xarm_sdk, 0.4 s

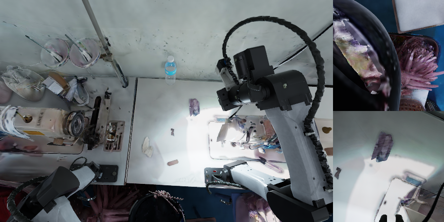R 242 -208 266, 36 13 -92, 38 -92 2, 9. L -211 27 154, 5 -7 -100, -99 13 -6, 6. Camera -21 -18 782, 38 0 -93, 2 -100 1
right.set_servo_cartesian([242.4, -207.5, 265.7, 179.0, -22.6, 22.8])
right.set_gripper_position(85)
left.set_servo_cartesian([-211.2, 26.5, 153.5, -176.8, -3.7, -97.9])
left.set_gripper_position(54)

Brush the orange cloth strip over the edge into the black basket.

right.set_servo_cartesian([232.6, -161.9, 250.7, 179.4, -20.9, 29.6])
right.set_gripper_position(88)
left.set_servo_cartesian([-235.6, 16.4, 98.8, -175.9, -4.8, -96.9])
left.set_gripper_position(0)
